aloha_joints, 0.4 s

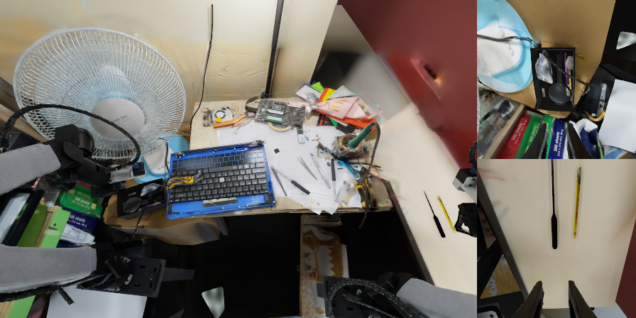R joints -47 82 57 -57 8 -49, 166 -519 90, 0 -20 -98, 3 -98 20, 27. L joints 23 84 43 -41 6 92, 235 392 20, 16 -4 -99, -92 -36 -13, 21. Camera 27 -15 590, 50 8 -86, 9 -100 -4
[0.399, 1.474, 0.744, -0.713, 0.101, 1.602, 0.23, -0.813, 1.431, 0.997, -0.996, 0.135, -0.849, 0.29]

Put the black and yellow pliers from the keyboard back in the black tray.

[-0.036, 1.336, 0.897, -0.953, 0.009, 1.211, 0.40, -0.813, 1.431, 0.997, -0.996, 0.135, -0.849, 0.30]
